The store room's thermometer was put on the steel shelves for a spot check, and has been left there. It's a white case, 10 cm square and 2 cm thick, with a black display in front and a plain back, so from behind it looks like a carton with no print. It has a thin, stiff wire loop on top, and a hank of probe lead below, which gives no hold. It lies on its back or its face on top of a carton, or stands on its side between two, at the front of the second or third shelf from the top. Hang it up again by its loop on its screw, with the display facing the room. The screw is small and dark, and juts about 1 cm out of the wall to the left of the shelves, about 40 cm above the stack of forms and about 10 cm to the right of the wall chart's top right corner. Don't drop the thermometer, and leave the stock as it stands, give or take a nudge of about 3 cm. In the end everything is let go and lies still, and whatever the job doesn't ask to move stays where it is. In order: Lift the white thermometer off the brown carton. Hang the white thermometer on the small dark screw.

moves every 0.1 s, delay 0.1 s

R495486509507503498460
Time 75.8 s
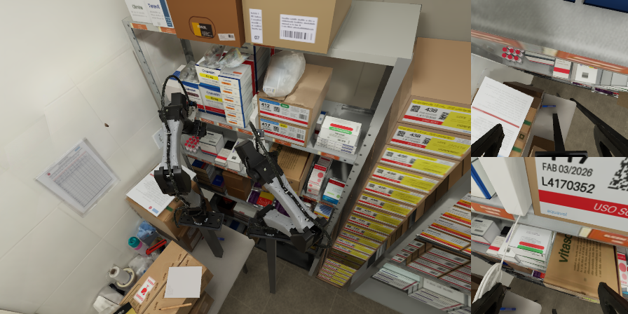C551 R507700417519553582598497479093 L433703453510589545598500479093

R490472517513507495460
R485458525520510493462
R487449528525514494482
R491445526528517495491
R493442523530517496500
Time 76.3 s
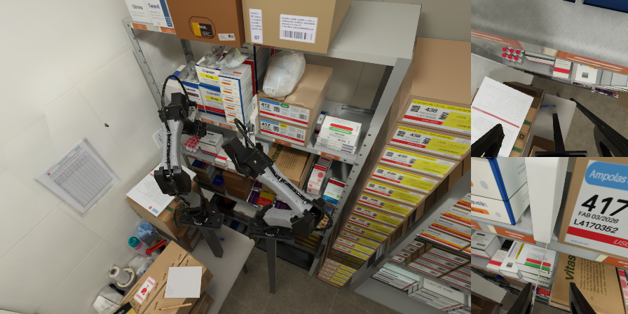C551 R499692424526540588597491476037 L433703453510589545598500479093

R494442521529517497500
R495444518527516497500
R499459510519512498500
R501474504512508499500
R503486499506505499500
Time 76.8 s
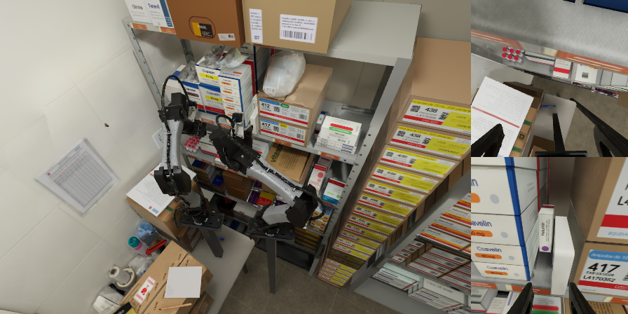C551 R494677433541513590591495460036 L433703453510589545598500479093

R503492498503503500500
R502496498
R502498498
R501498498
R501498499
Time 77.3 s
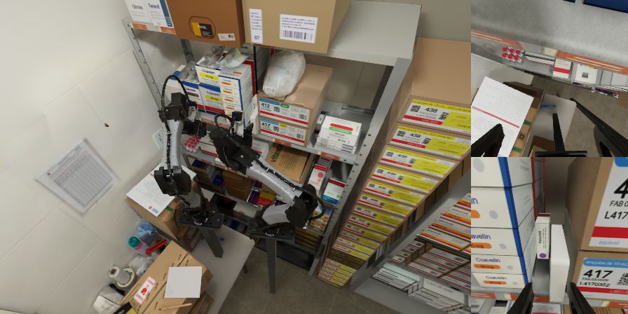C551 R495675433543510589590496457036 L433703453510589545598500479093

R500499499
hold
hold
R503500502501501501500
R505500504
R507500505501501502500
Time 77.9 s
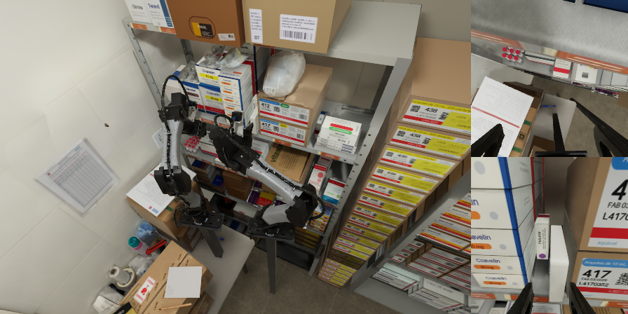C551 R495674432544509589590497456036 L433703453510589545598500479093

R506502505
R504502507
R502503508
R502504510
R502504511
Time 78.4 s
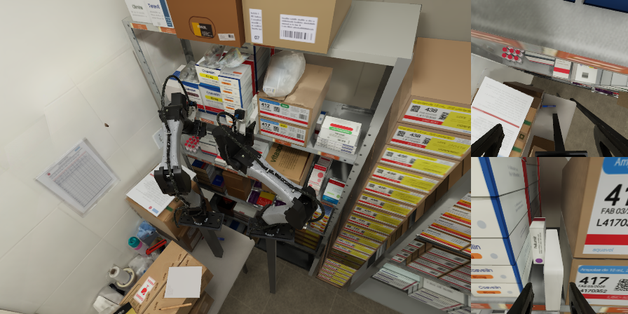C551 R498673434546509588589499454036 L433703453510589545598500479093

R502504511
R500503510
R499503510
R499504511
R500505512
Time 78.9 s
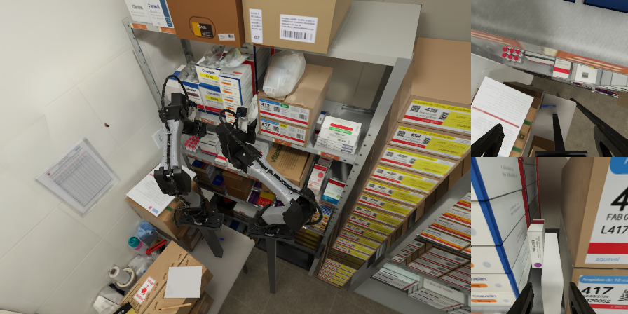C551 R499673437546509588589499454036 L433703453510589545598500479093

R499505513
R499506514
R498505512
R498505511
R500500500500500500500
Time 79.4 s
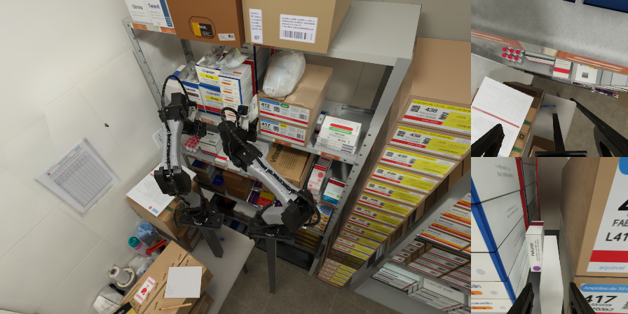C551 R500673438546509588589499454036 L433703453510589545598500479093

R500500500
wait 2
R499503502499500500491
R497504503499499501491
R498506505499499501495
R499507507
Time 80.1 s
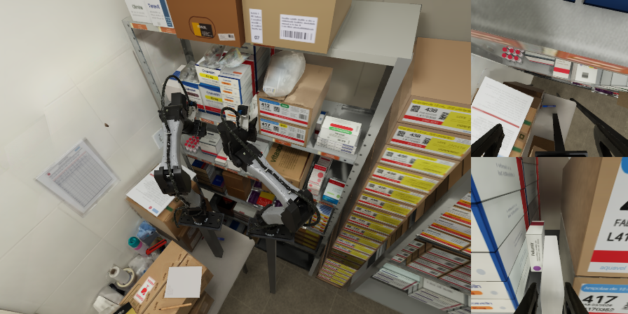C551 R500673439546509588589498454028 L433703453510589545598500479093

R501506508
R501506510
R500506509
R498506507
R496505506
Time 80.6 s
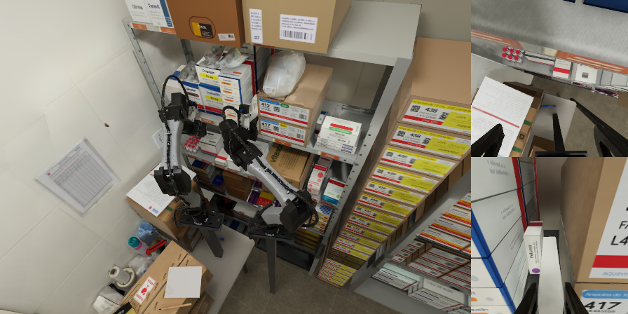C551 R501674440546509588589499454028 L433703453510589545598500479093

R496505505
R497505504
R498505504
R498504503
R498503502
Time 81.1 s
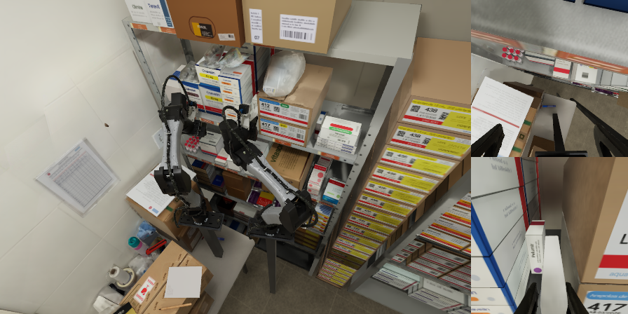C551 R501674441545510589589499455028 L433703453510589545598500479093

R498502502
hold
hold
hold
hold
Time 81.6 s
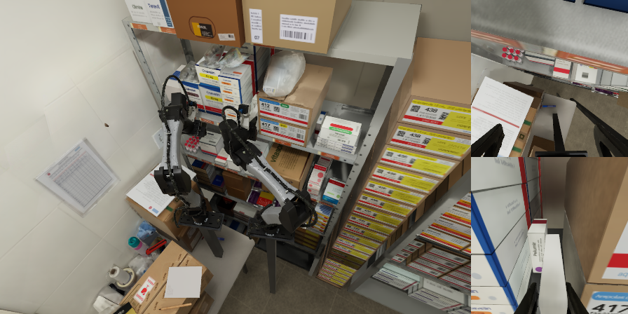C551 R500675442544510589590499455028 L433703453510589545598500479093

hold
R501500499500500500472
R501500499500500500472
R500500499500500500479
R500499499500500500479
R500499499500500500479
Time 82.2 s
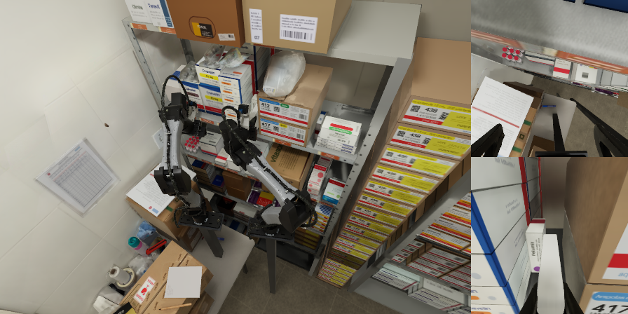C551 R500675442544510589590499455022 L433703453510589545598500479093

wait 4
R497496494 L507493498507498492467
R493492489 L513485495514495484467
R490488482499498500490 L520478492519494476482
R490485477499496502490 L523470493523494472500
R494483471498492504490 L525467496524495469500
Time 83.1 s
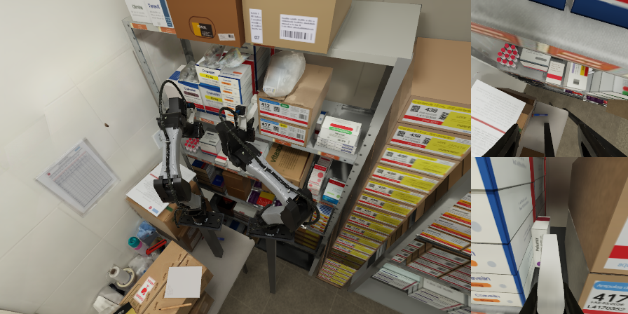C551 R497674439541511590591496459022 L436700450518581555598490483061

R497483466496489505490 L526467499523497468500
R498485460494482507490 L526465500522499467500
R497488457492478508490 L526462499522501467500
R496493456490475508490 L525459497523503467500
R496497456488475507490 L523457495523504467500
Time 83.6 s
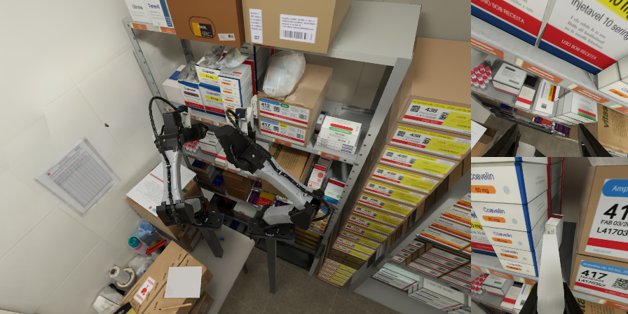C551 R494668425520519596598500479022 L444691446539552576590460482061

R495498463489477508490 L521455493522506468500
R496498469491480510490 L519453491522507469500
R492495483496486516490 L517455490521509470500
R487490492500490522490 L516456486521510471500
R485479501506493530490 L514455483520510473500
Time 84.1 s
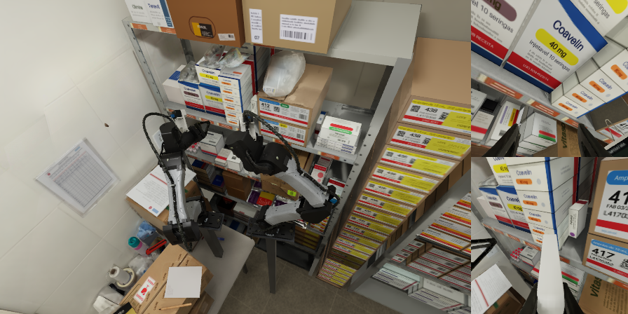C551 R492665413489529595599513508022 L450681442554515583569435467061

R481469507511493536490 L512455480520511475500
R482459510517493541490 L510456479519512478500
R481449510523490544490 L509459477519512479500
R484443508528488544490 L510461475518513481500
R488437505532487543490 L510462473518514482500
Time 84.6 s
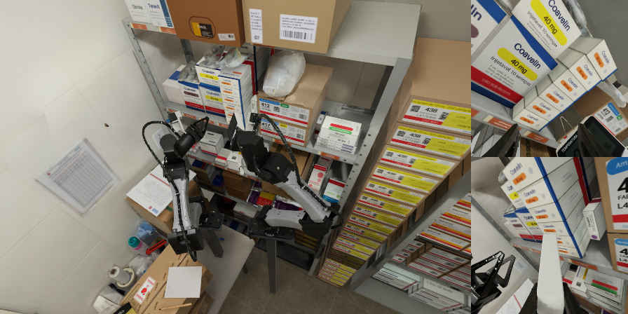C551 R489663416478514596588546514022 L453670437562481577543427447061

R491434501536486541490 L510463472517515483500
R493431498538485540490 L510465471517517484500
R495432495539484536490 L511466470516518485500
R496432492540483533490 L510468471515519486500
R495435488540481530490 L510472473514521486500
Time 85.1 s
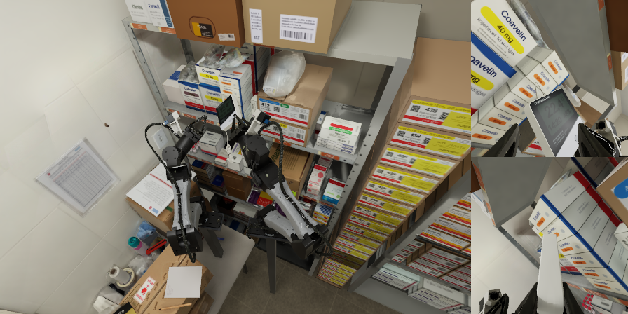C551 R488654424474476593563569536022 L456659429567456559517431429061

R491440487539479527490 L509476474513521487500
R488448486537476523490 L509478474512522487500
R487455483535475520490 L508478472513522487500
R493462478529480515490 L504484478510516490500
R498466472523486510490 L500490486506509493500
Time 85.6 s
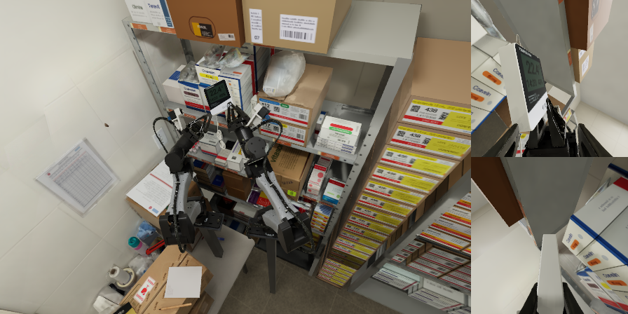C551 R483645430468442575534567566022 L461652423572440533488441420061

R499475472516491506490 L499494488504504496500
R501479475512494504490 L498496492502502497500
R502485481509496503490 L498499497
R501489485506497502490
R501492489505498501490 L498500502
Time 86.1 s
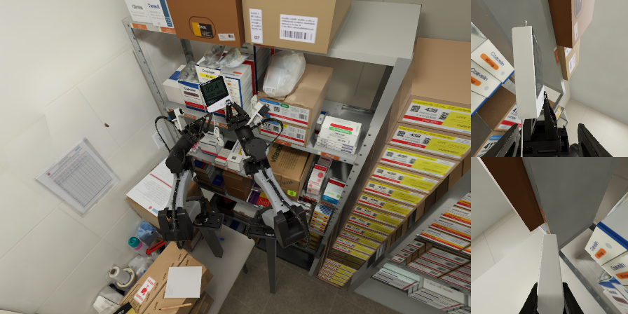C551 R482640427466431564524559577022 L461650419572435526481446418061

R501495493 L499500503
R500498498 L499501503
R499501502 L500501503
R499502503 L500502503
R499502503 L500501502
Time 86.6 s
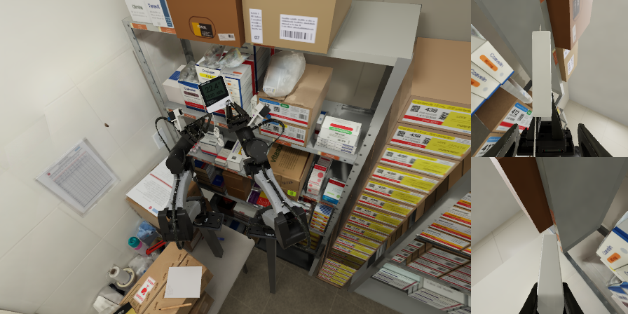C551 R483638424466428560523556580022 L461650419571434526480446418061

R499502503
R500502503
R500502503
R500502503
R500502503
